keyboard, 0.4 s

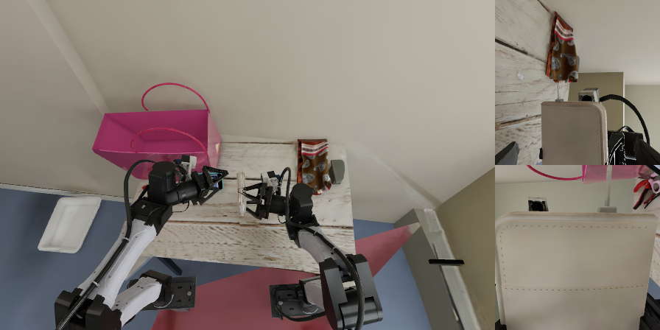R -16 722 363, -98 2 21, 1 100 -4, 80. L -88 689 402, 80 34 49, 37 -93 4, 92. Camera 944, 0 83 56, 100 0 0

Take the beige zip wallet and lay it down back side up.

R> a1 f2 x7
